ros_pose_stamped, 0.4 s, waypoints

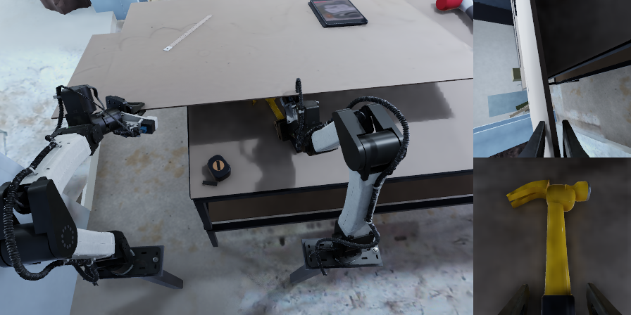R 449 -192 17, 75 28 -61, 35 -94 0, 55. L 395 249 188, 71 -50 -49, -49 13 -86, 17. Camera -129 -13 844, 47 -1 -88, -4 -100 -1
right_pose: {position: {x: 0.4491, y: -0.1918, z: 0.0167}, orientation: {x: -0.882, y: -0.159, z: -0.437, w: 0.078}}
right_gripper: {position: 0.0549}
left_pose: {position: {x: 0.3952, y: 0.2486, z: 0.1883}, orientation: {x: -0.464, y: 0.727, z: -0.468, w: 0.192}}
left_gripper: {position: 0.0172}

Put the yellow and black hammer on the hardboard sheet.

right_pose: {position: {x: 0.4490, y: -0.1918, z: 0.0166}, orientation: {x: -0.882, y: -0.158, z: -0.437, w: 0.079}}
right_gripper: {position: 0.0152}
left_pose: {position: {x: 0.4034, y: 0.2475, z: 0.2008}, orientation: {x: -0.442, y: 0.726, z: -0.479, w: 0.220}}
left_gripper: {position: 0.0000}
